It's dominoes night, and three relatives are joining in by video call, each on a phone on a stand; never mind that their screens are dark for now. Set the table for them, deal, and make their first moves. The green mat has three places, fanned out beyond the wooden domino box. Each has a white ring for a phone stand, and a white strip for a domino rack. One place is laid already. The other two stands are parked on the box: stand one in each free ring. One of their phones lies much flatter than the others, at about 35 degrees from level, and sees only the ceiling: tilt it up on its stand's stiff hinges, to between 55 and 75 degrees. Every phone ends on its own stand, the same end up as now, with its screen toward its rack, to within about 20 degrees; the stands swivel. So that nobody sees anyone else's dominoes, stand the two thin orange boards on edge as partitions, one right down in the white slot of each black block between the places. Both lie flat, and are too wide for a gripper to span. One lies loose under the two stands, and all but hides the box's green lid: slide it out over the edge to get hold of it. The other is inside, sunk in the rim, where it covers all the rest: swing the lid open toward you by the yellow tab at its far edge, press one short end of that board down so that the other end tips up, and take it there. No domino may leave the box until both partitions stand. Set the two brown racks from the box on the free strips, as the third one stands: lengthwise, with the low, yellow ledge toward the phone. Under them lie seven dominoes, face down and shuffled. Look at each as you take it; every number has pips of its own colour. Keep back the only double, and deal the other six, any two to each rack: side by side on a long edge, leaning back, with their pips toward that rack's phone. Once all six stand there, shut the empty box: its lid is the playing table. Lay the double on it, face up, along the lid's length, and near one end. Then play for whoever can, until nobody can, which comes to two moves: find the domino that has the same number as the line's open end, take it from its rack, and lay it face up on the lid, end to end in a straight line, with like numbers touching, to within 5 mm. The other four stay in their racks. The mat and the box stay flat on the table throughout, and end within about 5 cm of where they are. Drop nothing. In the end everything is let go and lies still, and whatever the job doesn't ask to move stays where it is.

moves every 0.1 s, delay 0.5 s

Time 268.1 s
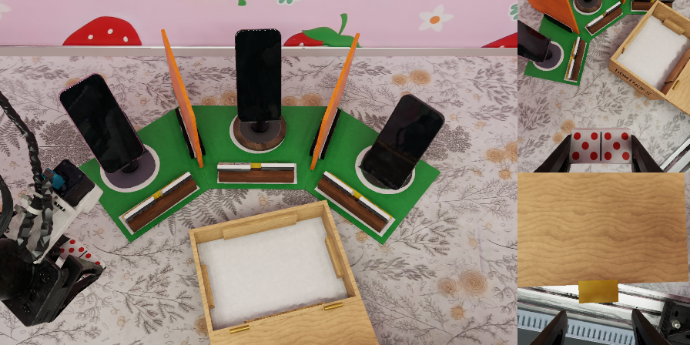C558 R517656263490592537598502520062 L449636307536582544577500436053

R491487531506497497500
R490488535506498497500
R487487539506499499500
R485489544507500500500
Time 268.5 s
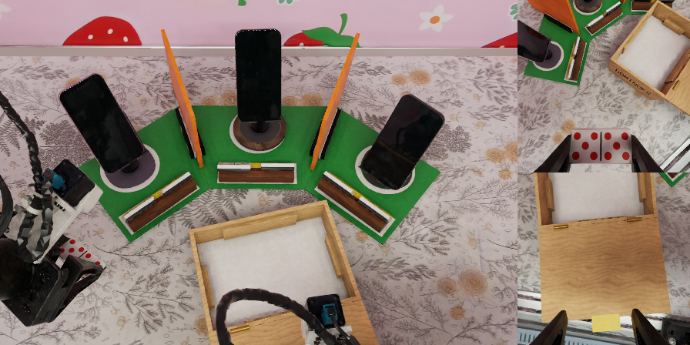C558 R513646276488589543598505517062 L449636307536582544577500436053

R483492545508499500500
R482494546508499501500
R480497548508499501500
R479500549508499502500
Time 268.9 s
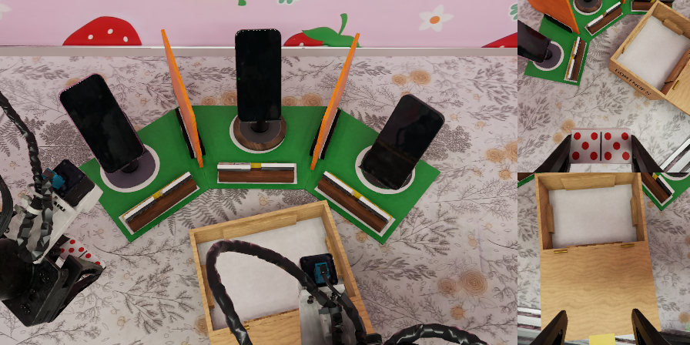C558 R513643288491588547599501516062 L449636307536582544577500436053

R478502550509499503500
R477504550509500503500
R476505551510500504500
R475506552510500504500
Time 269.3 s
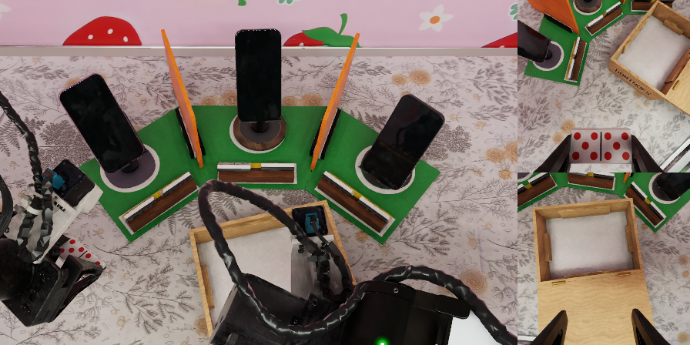C558 R511643300494585552599499514062 L449636307536582544577500436053

R479502539509500504500
R478501539509500504500
R478502543509501504500
R476506550510501504500
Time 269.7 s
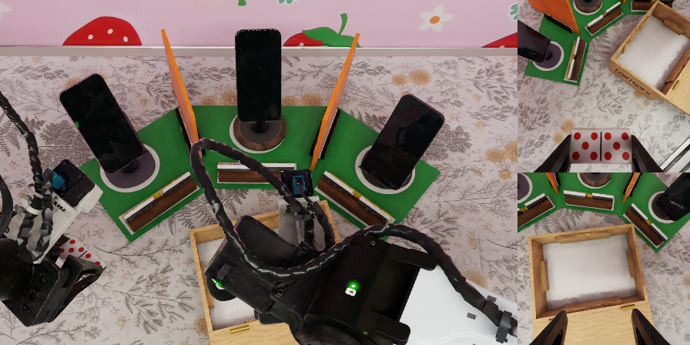C558 R508647314495583556599498512062 L449636307536582544577500436053

R482505540508501503500
R481504539509501504500
R478503542510501505500
R475506550510502505500
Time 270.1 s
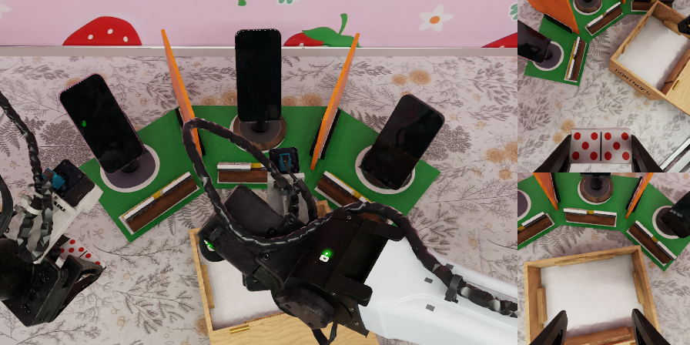C558 R504650322494580560599499511062 L449636307536582544577500436053

R481505541508502504500
R481505541509502503500
R480504542510502504500
R476506550511502504500
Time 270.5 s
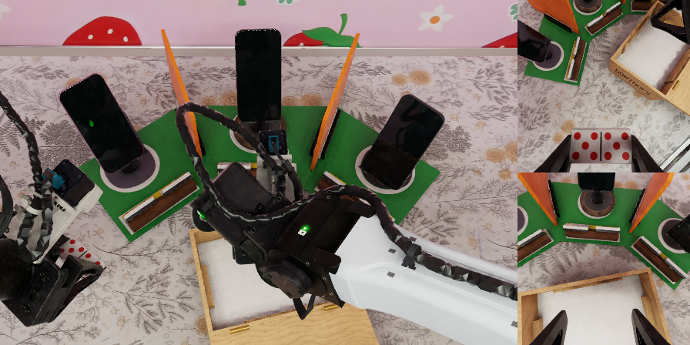C558 R501655334495576564600499508062 L449636307536582544577500436053

R482506540508502504500
R482507539508502503500
R480507541509502504500
R477509546510503504500
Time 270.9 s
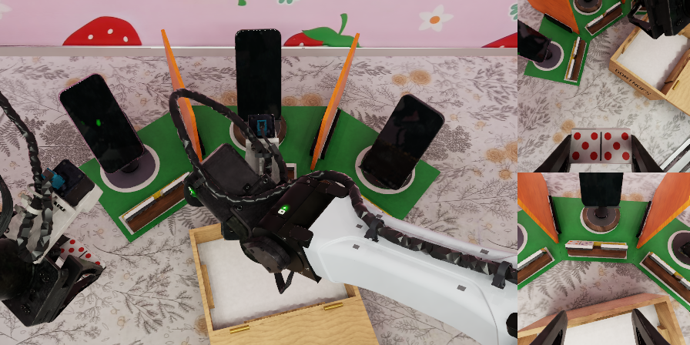C558 R497659344496573568600500506062 L449636307536582544577500436053

R484509537508502503500
R487510531507502503500
R487508528507502503500
R485508529508502504500
